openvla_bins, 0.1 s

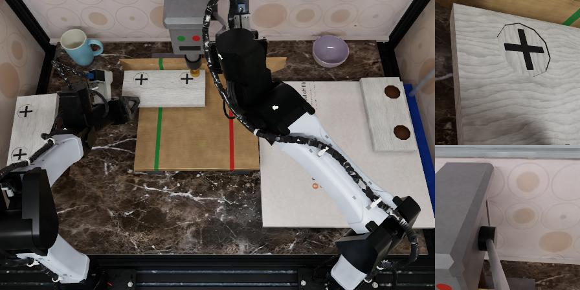R 31 -226 670, -8 -79 61, 100 -8 3, 32. L -250 -120 948, 42 -45 79, 87 -2 -49, 60. Camera 942, -1 -39 -92

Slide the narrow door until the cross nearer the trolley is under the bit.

128 128 128 128 128 128 0 129 128 128 131 118 123 164
